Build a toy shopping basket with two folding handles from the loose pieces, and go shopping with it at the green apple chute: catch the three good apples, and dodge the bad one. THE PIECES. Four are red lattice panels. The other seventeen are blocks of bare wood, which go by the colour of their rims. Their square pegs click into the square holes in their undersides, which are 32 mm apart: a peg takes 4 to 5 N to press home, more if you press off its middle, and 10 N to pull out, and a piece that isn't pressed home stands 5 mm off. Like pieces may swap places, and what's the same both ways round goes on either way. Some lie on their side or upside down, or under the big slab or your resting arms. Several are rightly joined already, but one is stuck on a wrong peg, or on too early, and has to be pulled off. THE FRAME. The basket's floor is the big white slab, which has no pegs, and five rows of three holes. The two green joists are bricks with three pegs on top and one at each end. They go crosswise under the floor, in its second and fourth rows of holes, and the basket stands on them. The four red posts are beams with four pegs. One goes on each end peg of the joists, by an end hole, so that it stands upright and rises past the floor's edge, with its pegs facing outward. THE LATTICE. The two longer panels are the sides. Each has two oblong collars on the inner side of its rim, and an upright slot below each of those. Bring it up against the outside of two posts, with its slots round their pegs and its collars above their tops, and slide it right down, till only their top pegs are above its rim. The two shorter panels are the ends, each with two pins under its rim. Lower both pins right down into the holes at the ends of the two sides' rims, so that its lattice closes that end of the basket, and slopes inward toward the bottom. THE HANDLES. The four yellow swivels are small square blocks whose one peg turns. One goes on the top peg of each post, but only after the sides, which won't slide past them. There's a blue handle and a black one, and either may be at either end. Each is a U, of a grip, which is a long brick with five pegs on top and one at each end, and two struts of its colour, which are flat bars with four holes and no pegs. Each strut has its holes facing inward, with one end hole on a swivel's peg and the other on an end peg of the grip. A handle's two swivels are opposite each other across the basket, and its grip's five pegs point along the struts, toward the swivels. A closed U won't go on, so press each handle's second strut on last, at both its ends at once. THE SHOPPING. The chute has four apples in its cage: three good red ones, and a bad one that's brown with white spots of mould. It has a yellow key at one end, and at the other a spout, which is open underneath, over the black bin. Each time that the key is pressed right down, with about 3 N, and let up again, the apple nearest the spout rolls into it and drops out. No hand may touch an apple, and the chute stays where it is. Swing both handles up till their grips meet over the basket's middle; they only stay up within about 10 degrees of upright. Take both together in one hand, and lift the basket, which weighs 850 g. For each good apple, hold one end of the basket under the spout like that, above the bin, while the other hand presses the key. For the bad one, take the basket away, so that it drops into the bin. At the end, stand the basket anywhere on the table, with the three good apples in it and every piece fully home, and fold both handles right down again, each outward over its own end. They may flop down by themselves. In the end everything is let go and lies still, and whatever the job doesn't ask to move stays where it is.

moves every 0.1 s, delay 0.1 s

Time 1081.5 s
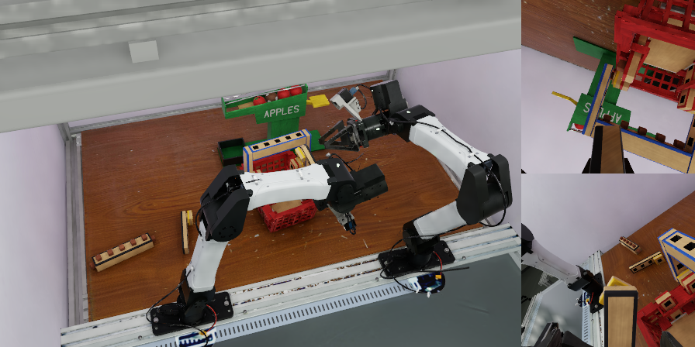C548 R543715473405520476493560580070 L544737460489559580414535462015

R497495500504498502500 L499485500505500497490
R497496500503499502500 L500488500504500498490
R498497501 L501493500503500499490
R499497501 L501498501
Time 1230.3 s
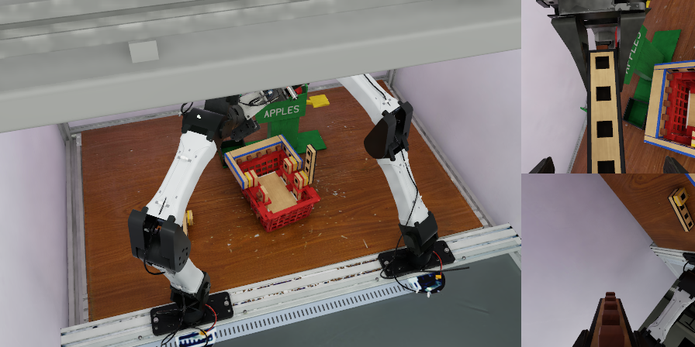C548 R502708502416544469553562443031 L496697483525552582551565444070

R499505497497499499490
R499505499
R499505500
R499502500
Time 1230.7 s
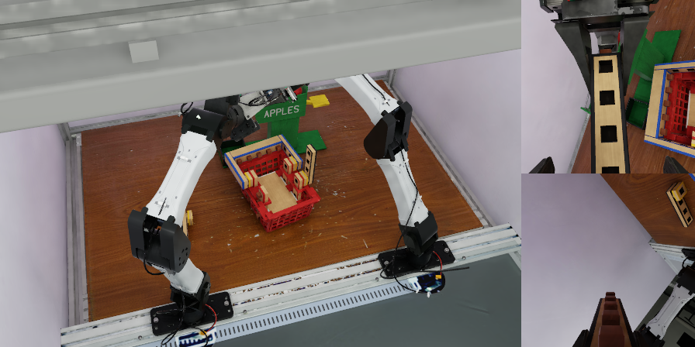C548 R501708501416543467554561442031 L495697483525552582551565444070

R499502500
R499502500 L501502504
R499502500 L502505508500499499500
R499502500 L504508513
R499502500 L506512518499499498500
R499502500 L507514523
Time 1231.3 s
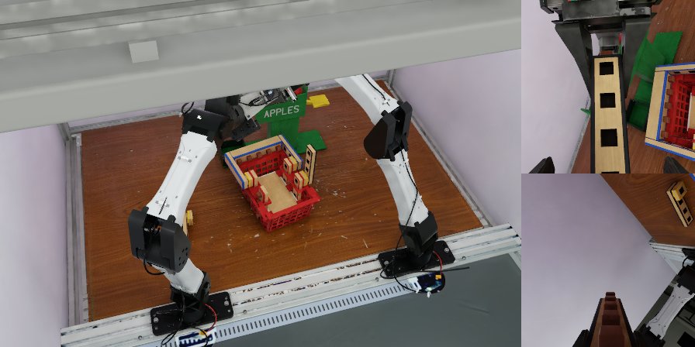C548 R501708501416543467554561442031 L496698484525551582552565444070

R499502500 L507516524499498499500
R499502501 L506514519
R500502501 L505511517
R500502501 L504508515500499499500
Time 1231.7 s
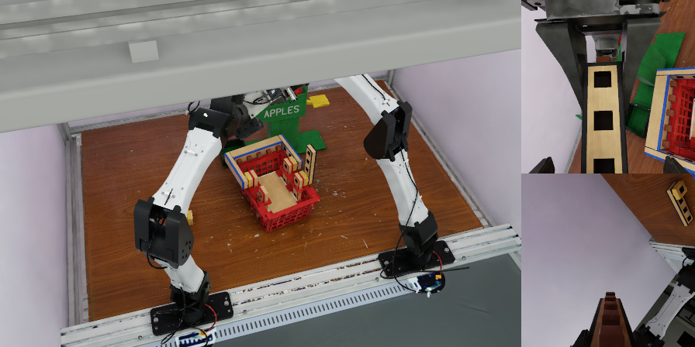C548 R501708501416543466554561442031 L498702489525551582553564444070

R500502501 L503508515
R500502501 L503509512
L503509511
R500502501 L503509512499499499500
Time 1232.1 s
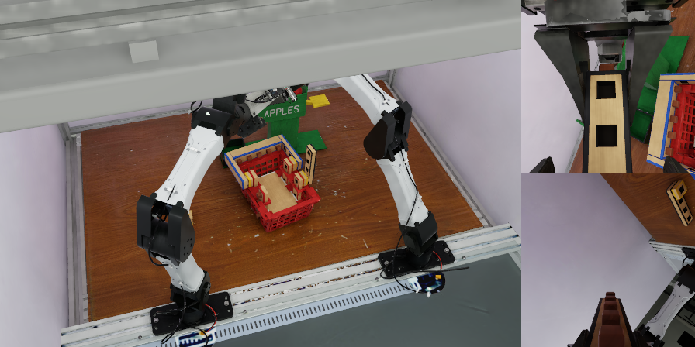C548 R501708501416543466554561442031 L499703492525550583554564445070

R500502501 L502510511
L502511512
L502511511
L501509510
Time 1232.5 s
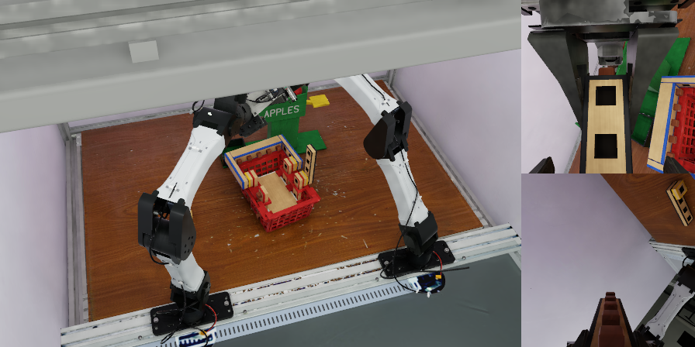C548 R501708501416543466554561442031 L499704494525550583555563446070

L501508508
L500507506
L500507506
L500507506
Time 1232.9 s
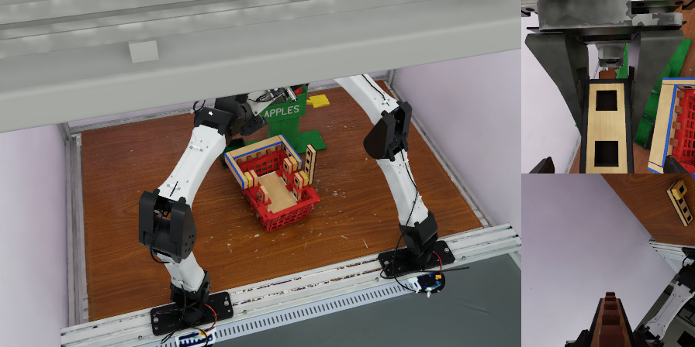C548 R501709501416543466554560442031 L500704495525550583555563446070

L500507506
L500507506
L500507506
L500507505
L500507505
L500507505
L500507505
L500507505
L500506505
L499504503
L499501502
hold
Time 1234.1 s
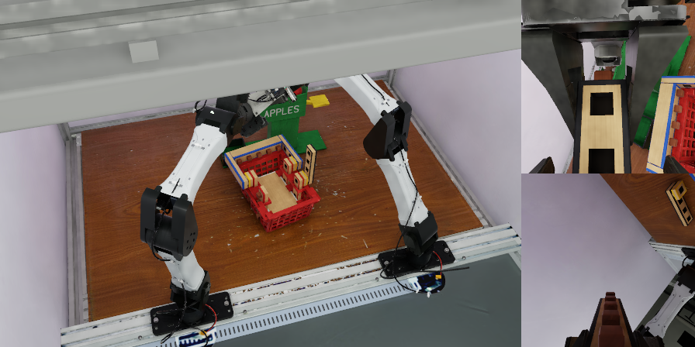C548 R501709501416543466554560442031 L500706496524551582555563445070

hold
L499499500500500500460
L499499500500500500460
L499499500500500500460
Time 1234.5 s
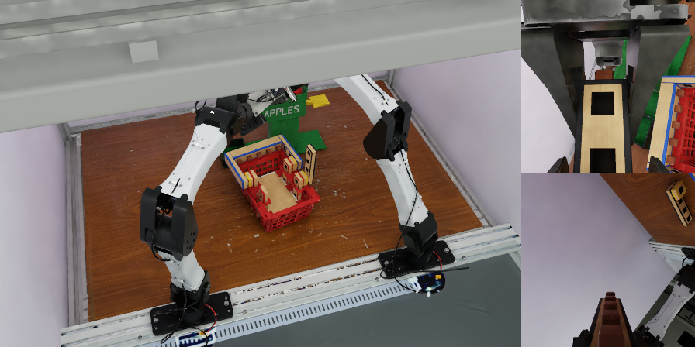C548 R501709501416543466555560442031 L500706496524551583555563445042

L501500500499500500468
L501500500499500500469
L501500499499500500469
L501500499499500500469
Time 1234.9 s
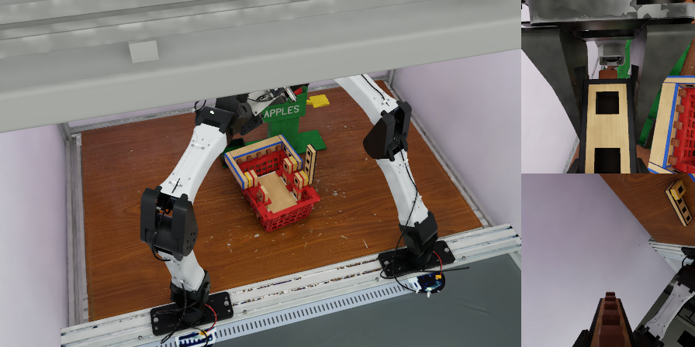C548 R501709501416543466555560442031 L499706496524551583555563445031

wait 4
R500499500500500500520
R500499500501500500520
R500499500501500500518
L500495500
L500491500503500499490
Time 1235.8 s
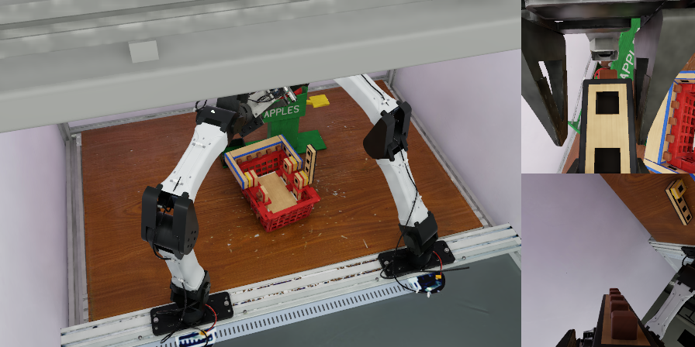C548 R501709501416543466555560441050 L499708496523554581555561443031

L500491500503500499490
L500491500503500499490
L500492500503500500490
R504511503497500496500 L500492500503500500490
R509523505492500492500 L500492500503501500490
R513535505489500490500 L500492500503501499490
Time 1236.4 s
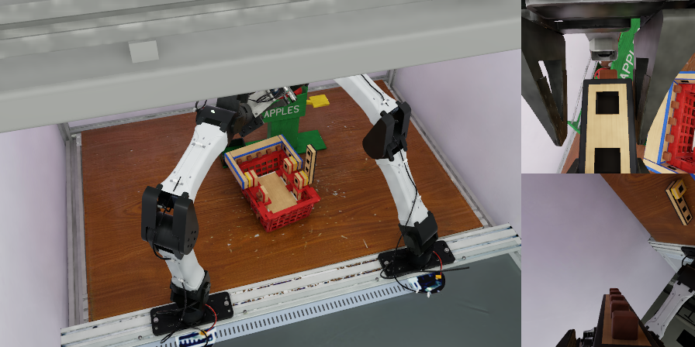C548 R501710501417543465555560442050 L499708496523554581555561444031

R516539504487501489500 L500492500503501500490
R517535503488501490500 L500492500503501500490
R516525501491501492500 L500490501504500500490
R514519499493501493500 L499486504506500499490
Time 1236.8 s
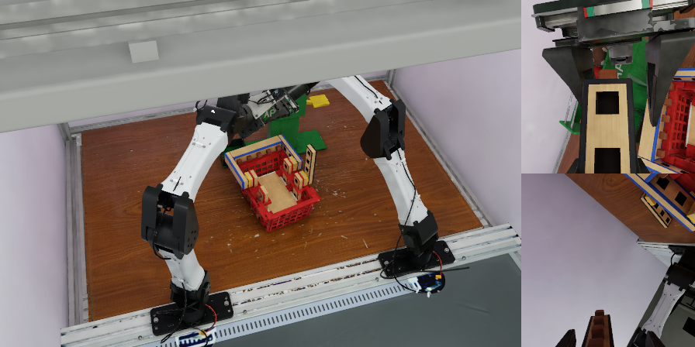C548 R504721503421546460560548436050 L500710495525556579554559441031

R513519499492501493500 L499484504507499499490
R515513500493501493500 L498483505508499499490
R516507500493501494500 L497481506509498499490
R517505500493501493500 L496481507509498500490
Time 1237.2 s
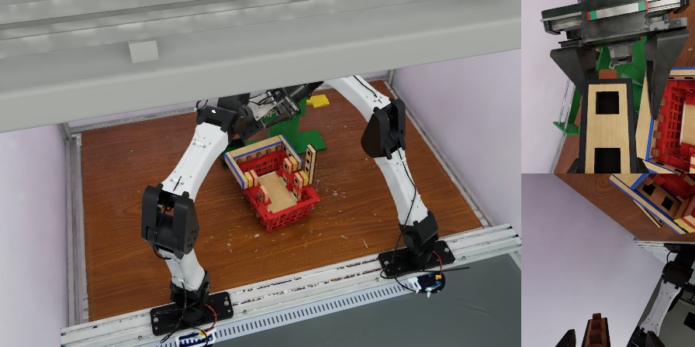C548 R505723503422546458562544435050 L501711494526558577554558439031

R517504501493501494500 L495481507509497500490
R516501500494501495500 L497484505507498500490
R514500498494501495500 L497485504507499499490
R511500497495501496500 L498485503506499499490
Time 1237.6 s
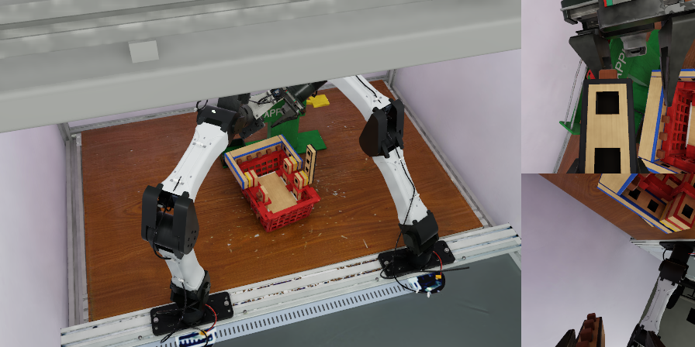C548 R509724504424548457563539433050 L500709495524556579554560441031

R507501498496500497500 L499486503506500499490
R506502498496500498500 L498486503506500499490
R505502499497501498500 L499486503506500499490
R505502498497501498500 L499486503506500499490
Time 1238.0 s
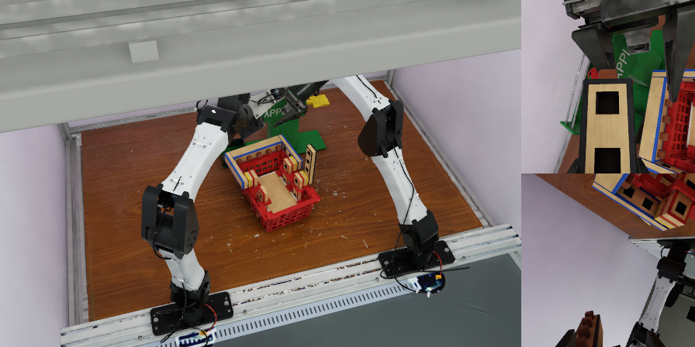C548 R510724504424548456563538432050 L500709495524556579555560441031

R505501499497501498500 L498486503506500499490
R505496499 L499486503506500499490
R505495499 L499486503506500499490
R505496499 L499486503506500499490
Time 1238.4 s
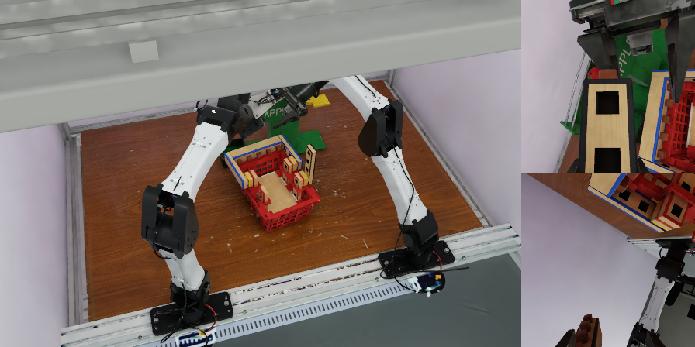C548 R510725504425548455564536432050 L500709495524556579555560441031

R505496499 L499486503506500499490
R505496499 L499486503506500499490
R505496499 L498487502505500499490
R505496499 L498490501504500500490
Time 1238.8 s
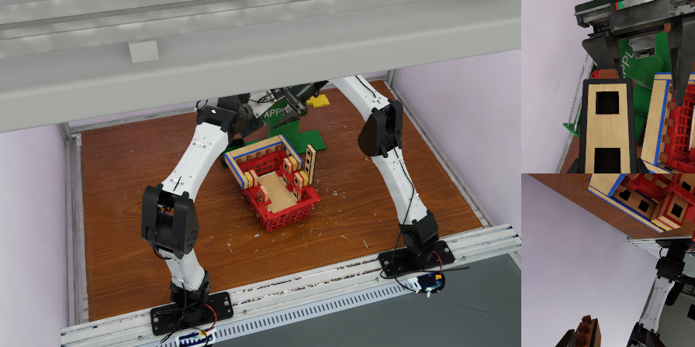C548 R510725504425548455564536432050 L500708496524554580555561443031

R505496499 L498492499503500500490
R504496499 L499493498
R503496499 L499493498
R501496498 L499494498
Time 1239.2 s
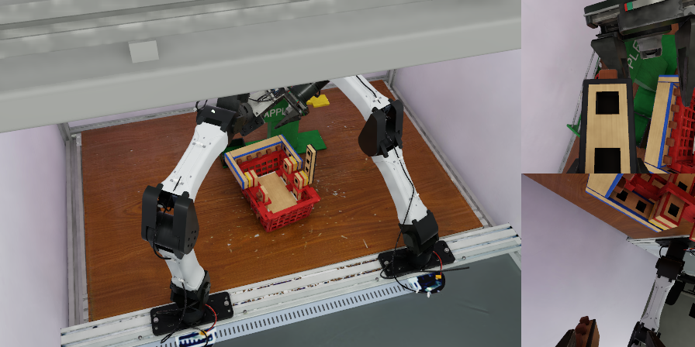C548 R511725504425548455564534431050 L500707496524553581555561444031

R501496498 L499494498
R501497498 L499494498
R501497498 L499494498
R501497498 L499494498
R501497498 L499494498
R501497498 L499495498
R501497498 L499496499
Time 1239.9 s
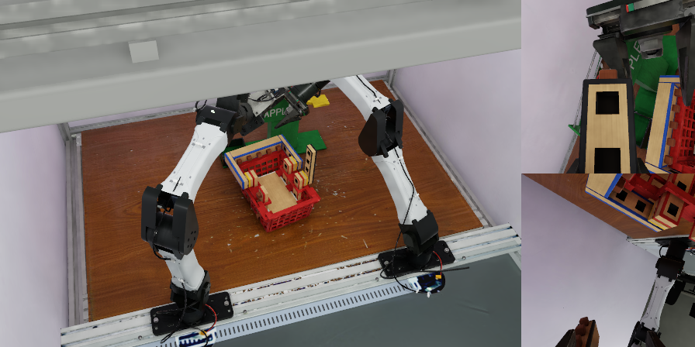C548 R511725504425548455564534431050 L500707496525552582555562444031

R500495499
R500494499
R500494499
R500494499
R500494499
R506488500503502500521
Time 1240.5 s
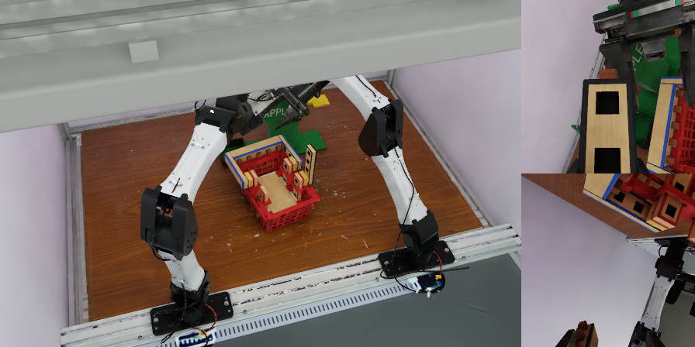C548 R511726504425548454564533430050 L500706496525551582555562445031

R512483501505505498521
R522474502511507497511
R530468504516508497500
R532468506522506499500
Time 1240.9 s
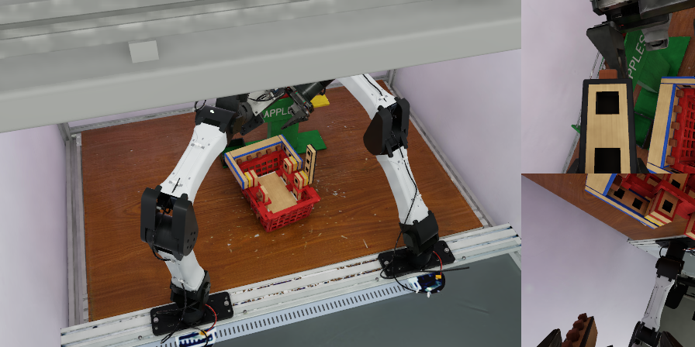C548 R515721503424551459562536430070 L500706496525551582555562445031

R530474508525504500500
R524485509526499501500 L504507498497501499490
R519491510527496503500 L507512496495503498490
R515495510527493504500 L513523492491506495490
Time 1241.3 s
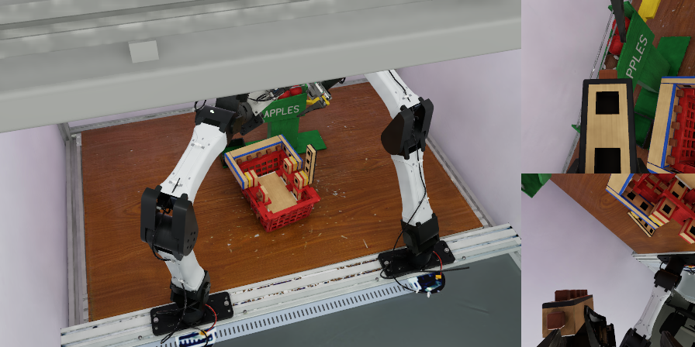C548 R525710504421556474558552438070 L500706496525551582555562445031

R514495510528491504500 L519533488486508492490
R511493509529489505500 L525545483481510490490
R510493508529488506500 L528553478477512489490
R507496506523491504500 L523547480479510491490
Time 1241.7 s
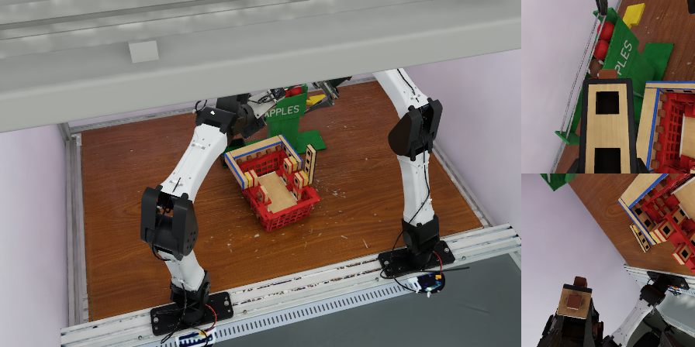C548 R529709505421557480560567456070 L503709494532555577556555438031

R506497506522491504500 L523547477477510490490
R506496506524490505500 L525549474475511489490
R507496507526488505500 L528555469472512488490
R507496507528487506500 L528559466469512487490
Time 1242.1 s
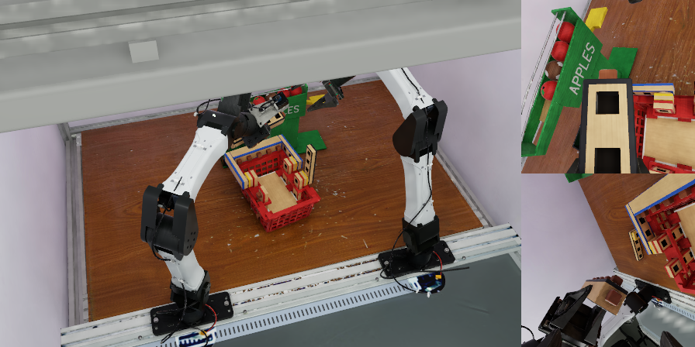C548 R531708506420557482560576475070 L508717489544561566554540426031

R506496507529486506500 L526554464470511488490
R505497505528486507500 L524548464471510488490
R505497505528485507500 L522540467474508489490
R504497505528485507500 L520536472477507491490
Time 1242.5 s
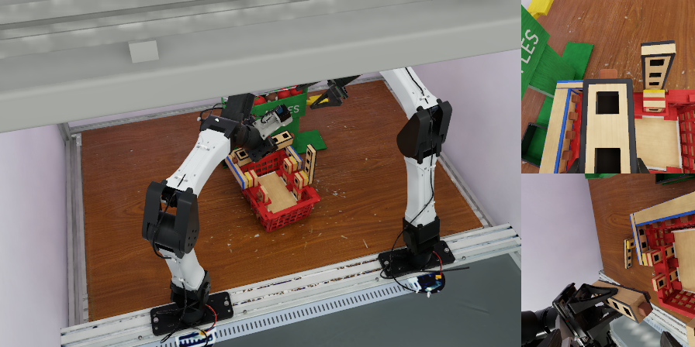C548 R534708507419556485557582501070 L514727482555568549551519416031

R503496505529484508500 L519533479481505494490
R502497504528484508500 L519531485484504496490
R502497504528483508500 L517527487486504497490
R502497504528483508500 L513523488489504498490
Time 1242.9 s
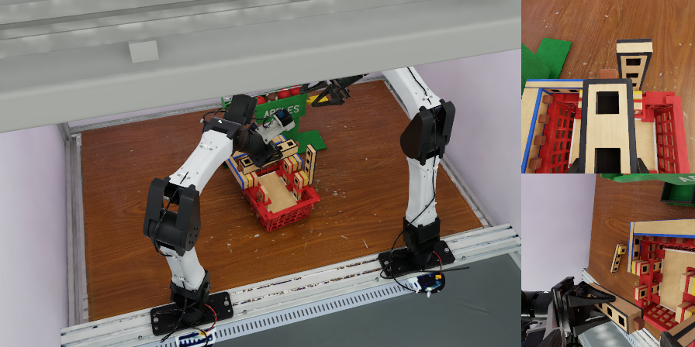C548 R535709508418555486551582528070 L517731480560569541550508414031

R502498503527483508500 L509519488490503498490
R502500502527483508500 L508517488491503499490
R502499502527483509500 L508517488491503499490
R502499501527483509500 L508517488492503499490
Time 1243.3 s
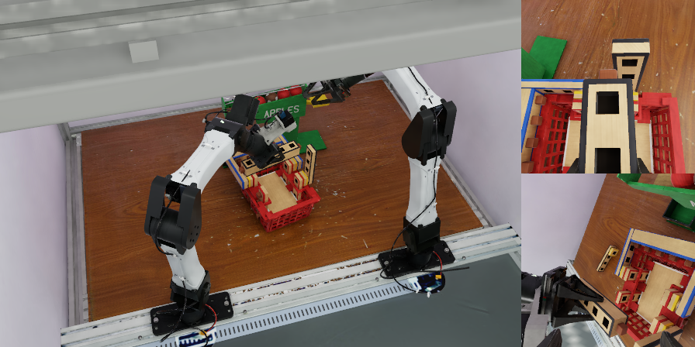C548 R537710508417554485540575553070 L518732480560570540550506414031

R502499501527483509500 L508517488492503499490
R501500501527483509500 L508518488492503499490
R501501501527483509500 L507518489492503499490
R502503501527483509500 L507518489492503499490
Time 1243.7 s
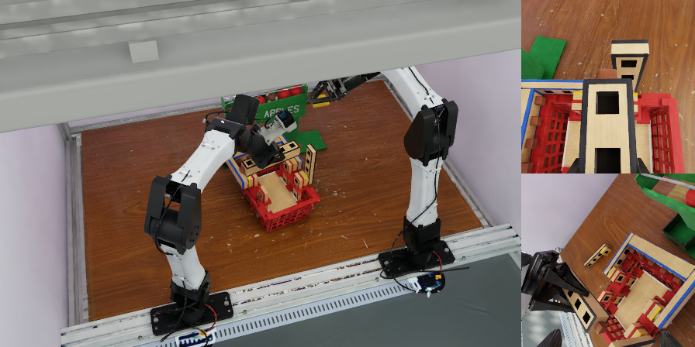C548 R538711509416552484525563573070 L518732479560570540550506414031

R502503500526483509500 L507517489492503499490
R502504500526483509500 L507517488492503499490
R502505499526483510500 L507517488492503499490
R503506498526483510500 L507517488492503499490
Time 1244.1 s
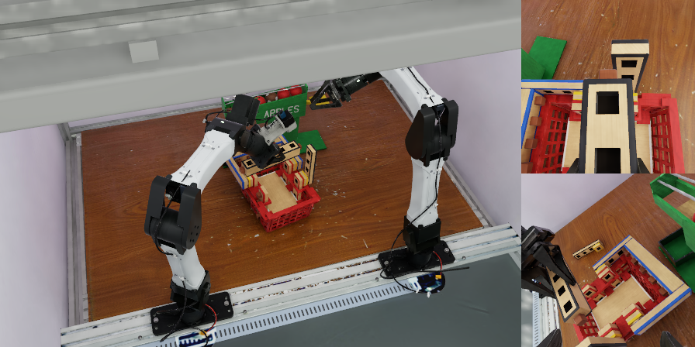C548 R539714509416551482509546588070 L518732480560569540550506414031

R503508497526483510500 L507517488492503499490
R503508496526483510500 L507517488492503499490
R504511495525482510500 L506515490493503499490
R505513494525482509500 L504510493494502500490
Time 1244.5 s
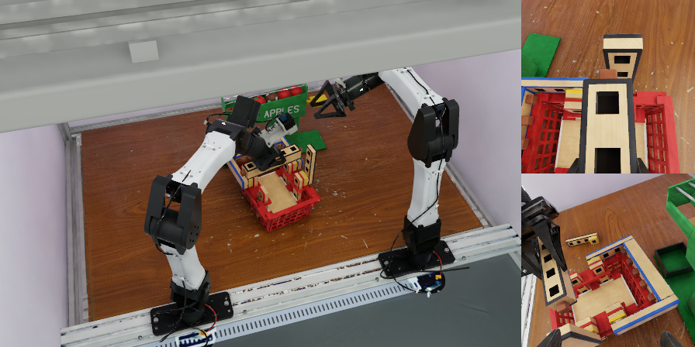C548 R540719508415549480492525596070 L519734478561570537549503413031

R507520490524481509500 L502507496496501500490
R509525486523480508500 L501505497497501500490
R511529481518481507500 L501504496
R512527479513483505500 L500504497
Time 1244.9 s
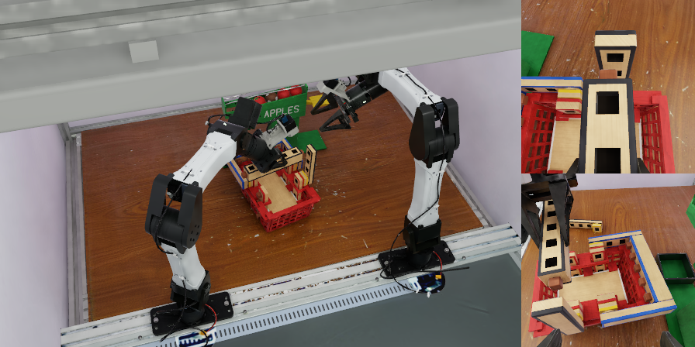C548 R543727505416549475473504596070 L520735477562571535549501413031

R512524478508486503500 L500504497
R508514482505490502500 L500504497
R508510483502493500500 L500505497
R508509484499495499500 L500505497
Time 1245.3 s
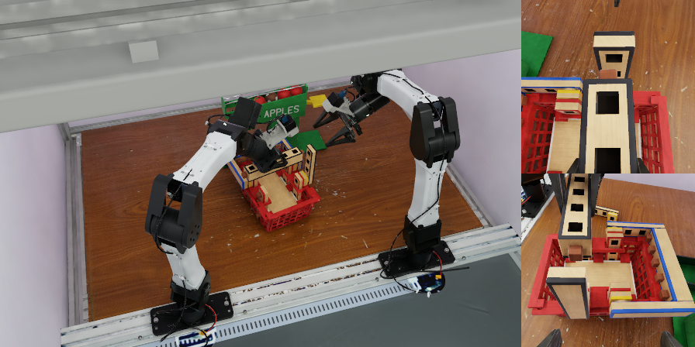C548 R546735500419549468461494592070 L520735477562570535548500412031

R509510483497496497500 L500504497
R508510485496497497500 L500505497
R507508487496498496500 L500504497
R507507488496498496500 L500504497
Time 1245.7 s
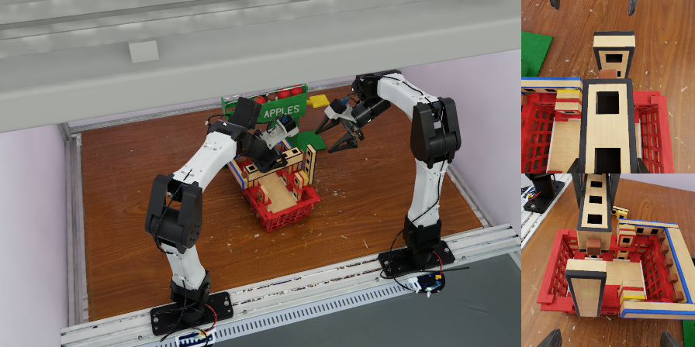C548 R547738497420549465457494590070 L520735477562570535548500412031

R507506488495499496500 L500504497
R508507488494499495500 L500504497
R508508487494499495500 L500505497
R507506489495499495500 L500504497
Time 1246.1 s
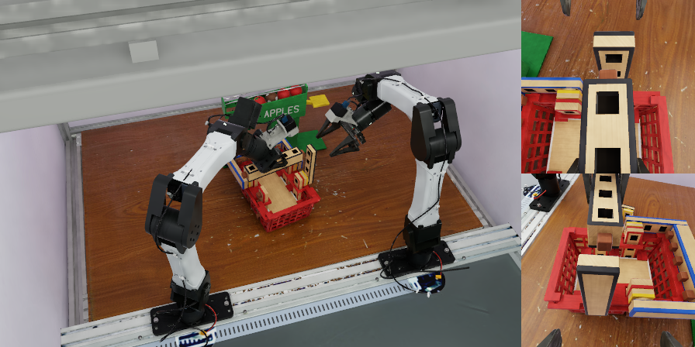C548 R548739495421549463456496590070 L520735477562570535548500412031

R506505490495499495500 L500504498
R505502492496500496500 L500504498
R504502493496500497500 L500504498
R504502493496500497500 L500503498
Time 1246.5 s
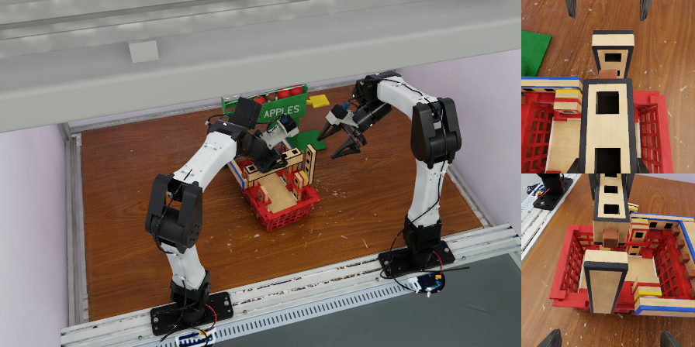C548 R549740494422550462455498589070 L520735477562571534548500412031

R504501494496500497500 L500503498
R504501494496500497500 L499503498
R504501494496500497500 L500502498
R504501494496500497500 L500502499
R503501494496500497500 L500502499
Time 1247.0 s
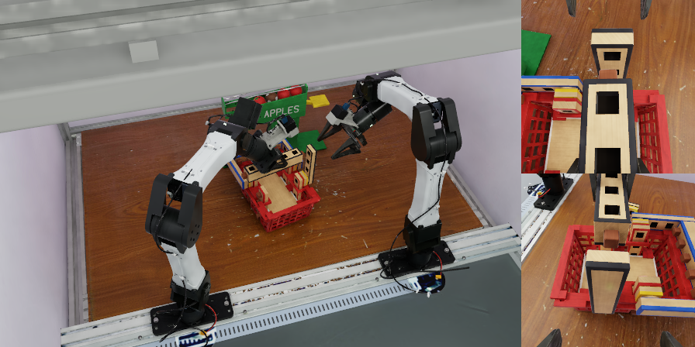C548 R549740494422550462455498589070 L520736477562571534548500412031

R503501495497500497500 L500502499
R503501496498500497500 L500502499
R502501496498500498500 L500502499
R502501496497500498500 L500502499
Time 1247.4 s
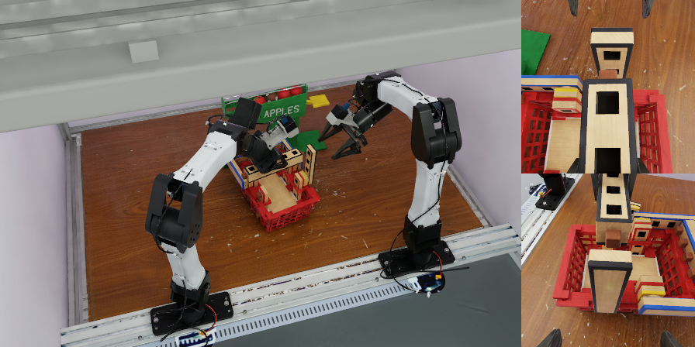C548 R550740493423550462455499589070 L520736477562571533548499412031

R502501496497500498500
R502501496497500498500
R502501496498500498500
R502501496498500498500
R502501496498500498500
R502501496498500498500
R502501496498500498500
R502501497
R501500497
hold
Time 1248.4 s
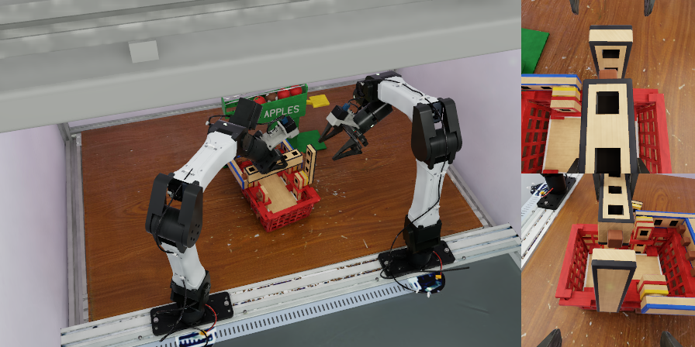C548 R550741493423551461455500589070 L520736477562571533548499412031

hold
hold
R497503498498501500500 L502500501
R494506497497501500500 L504500502500501500490
R490508497 L505500503
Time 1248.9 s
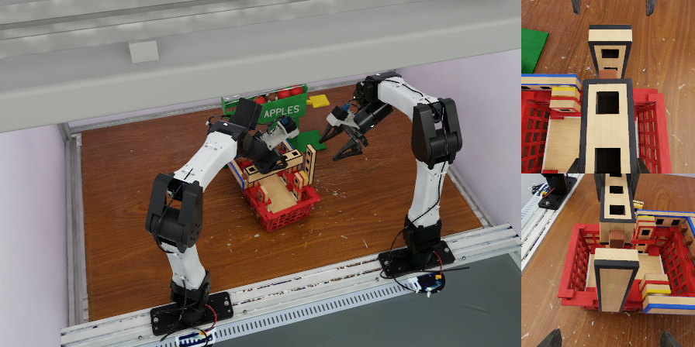C548 R550741492424551461455502589070 L520737477562572533548499412031

R487507498 L506499504501502500490
R484507497 L506495505
R483505497 L506493506503501499490
R483505498 L505490506503501498490
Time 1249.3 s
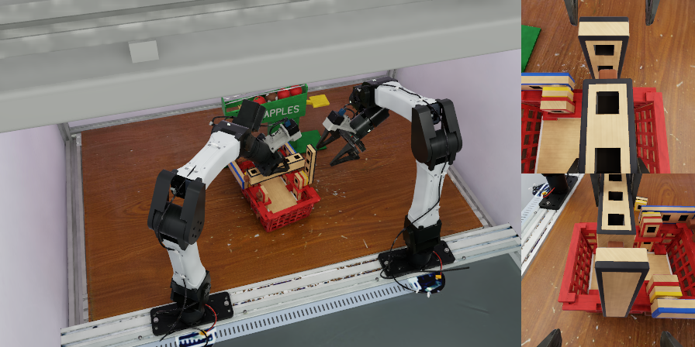C548 R548744490424552460455504589070 L521739476561573530547497412031

R482505499501501503500 L504488506504501498490
R483505499501501503500 L503487507504500498490
R483504500500501503500 L502487507505500498490
R485501500501501503500 L502487507505500498490
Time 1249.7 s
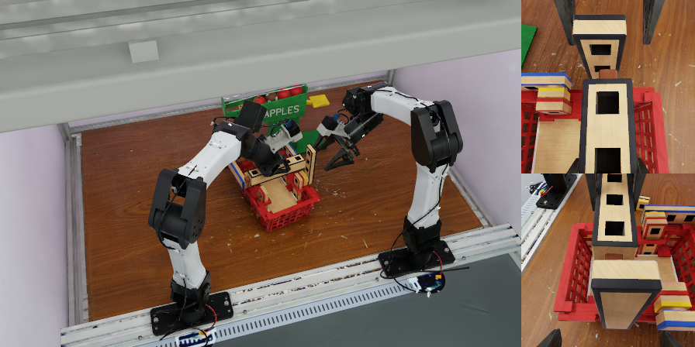C548 R545747488425552460455505589070 L522740476562573529546496411031

R486500501501501503500 L502487507505500498490
R487500500501501503500 L502487507505500498490
R488500500501501503500 L502487507505500498490
R489500500501501503500 L502487506504500498490
